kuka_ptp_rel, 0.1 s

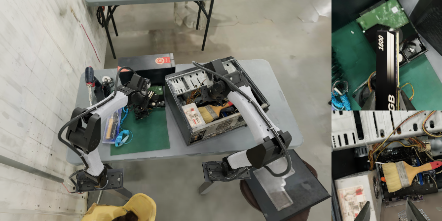R joints 20 80 87 -74 6 13, 293 -222 249, 42 4 -91, 10 -99 0, 44. L joints -31 105 77 -35 1 -2, 382 87 97, 39 -23 -89, -48 -88 2, 31. Camera -187 -2 979, 50 -3 -87, -7 -100 -1

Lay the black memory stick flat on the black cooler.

R: GRIP(44.8)
L: PTP_REL {A1 -0.93, A2 -0.21, A3 -0.28, A4 -0.51, A5 -2.16, A6 -4.56}
L: GRIP(20.2)
